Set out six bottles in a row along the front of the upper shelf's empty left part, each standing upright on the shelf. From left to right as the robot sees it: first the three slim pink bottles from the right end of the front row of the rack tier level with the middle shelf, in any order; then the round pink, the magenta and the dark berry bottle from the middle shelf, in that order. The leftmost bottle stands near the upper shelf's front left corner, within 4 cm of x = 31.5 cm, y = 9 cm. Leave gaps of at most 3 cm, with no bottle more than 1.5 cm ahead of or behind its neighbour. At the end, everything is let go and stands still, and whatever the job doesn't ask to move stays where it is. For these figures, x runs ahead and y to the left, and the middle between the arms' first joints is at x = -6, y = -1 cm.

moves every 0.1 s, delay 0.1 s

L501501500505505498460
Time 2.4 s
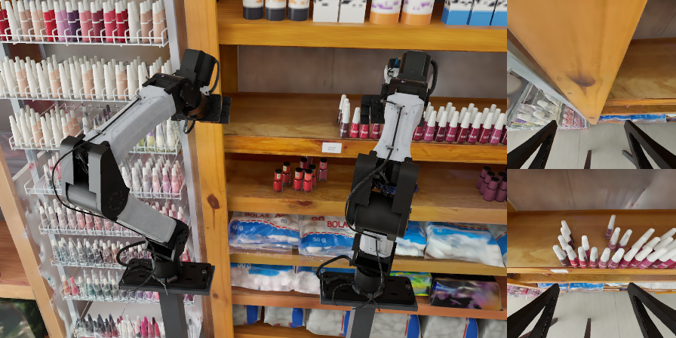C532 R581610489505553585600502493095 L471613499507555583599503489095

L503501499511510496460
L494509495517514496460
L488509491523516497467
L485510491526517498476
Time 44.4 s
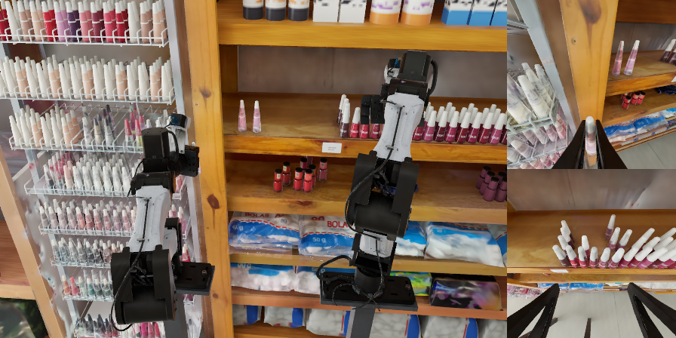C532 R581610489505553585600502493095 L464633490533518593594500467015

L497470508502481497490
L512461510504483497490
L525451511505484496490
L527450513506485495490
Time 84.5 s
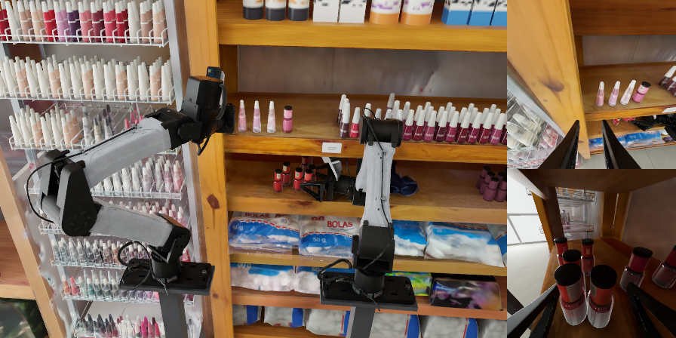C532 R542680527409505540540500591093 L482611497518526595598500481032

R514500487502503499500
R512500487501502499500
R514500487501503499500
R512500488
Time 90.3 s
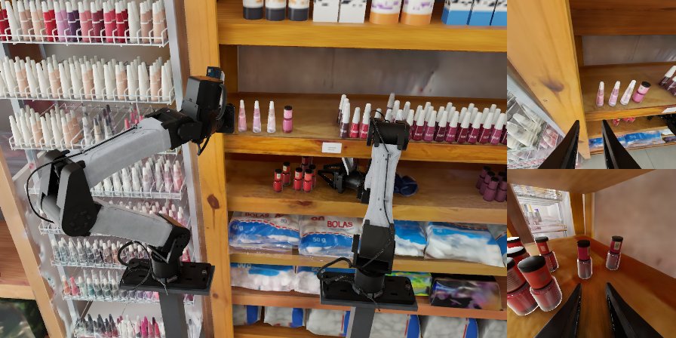C532 R554681540421506561561501579034 L482611497518526595598500481032

R490497506
R489498505501499500500
R489499505
R488499505501498500500
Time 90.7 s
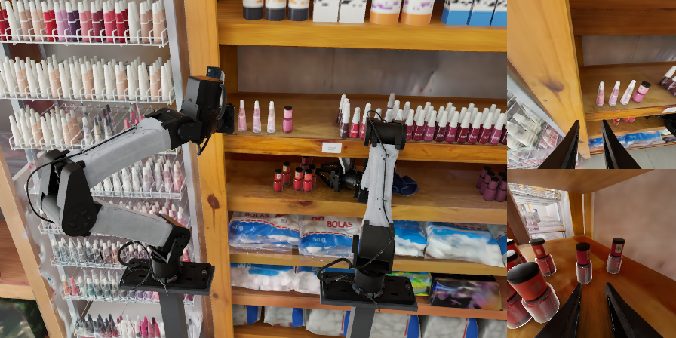C532 R552680541421506561561500579034 L482611497518526595598500481032

R491499504
R494499502
R496499501
R497500501
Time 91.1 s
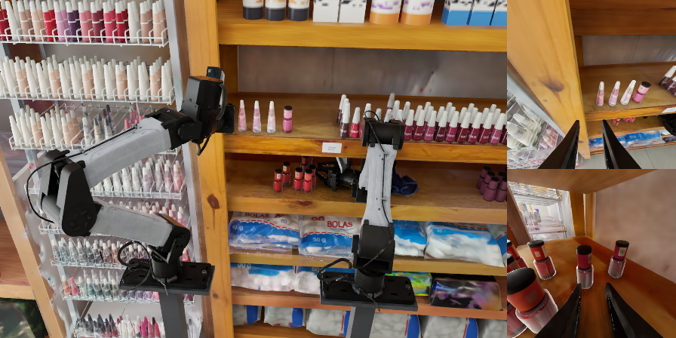C532 R551680542420506560560499580034 L482611497518526595598500481032

R497500501
R497500501
R497499501
R497499501
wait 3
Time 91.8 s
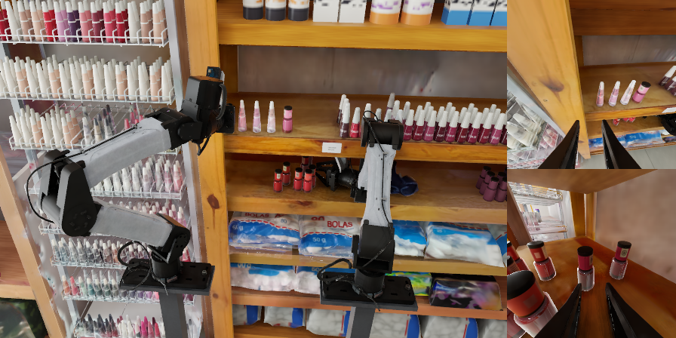C532 R550680542420506559559499580034 L482611497518526595598500481032

hold
R498500501
R496500502
R494500502
R493500502
R493501502
R493500502499500500500
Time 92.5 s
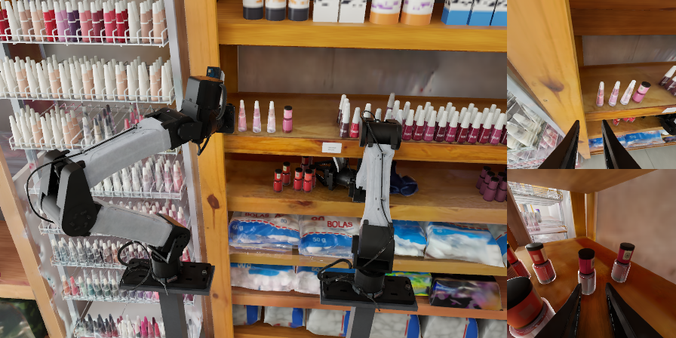C532 R548680543419506559559499581034 L482611497518526595598500481032

R493500502
R493500502
R494500503
R494500503500499500500
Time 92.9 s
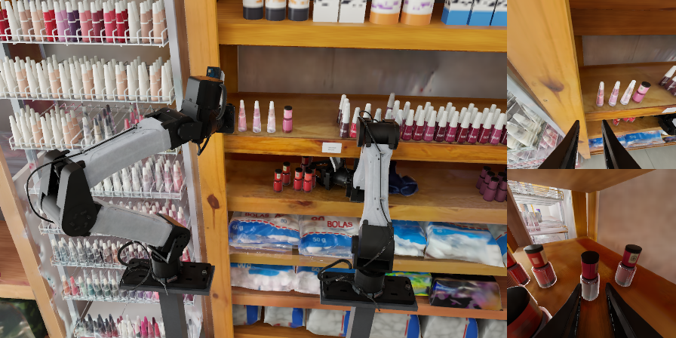C532 R545680543419506559559499581034 L482611497518526595598500481032

R493500503
R493501501
R495502500
R497503500
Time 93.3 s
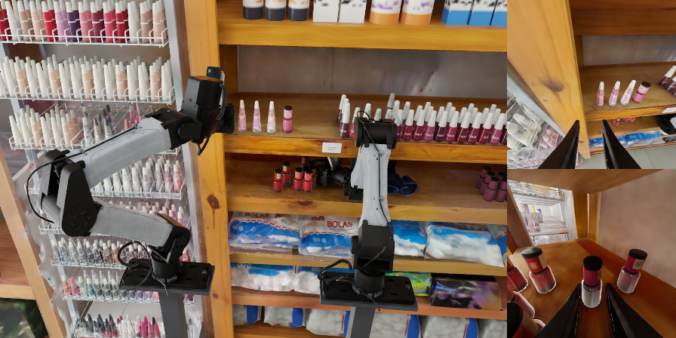C532 R543679544418505558558498582034 L482611497518526595598500481032

R500503500
R500502500
hold
hold
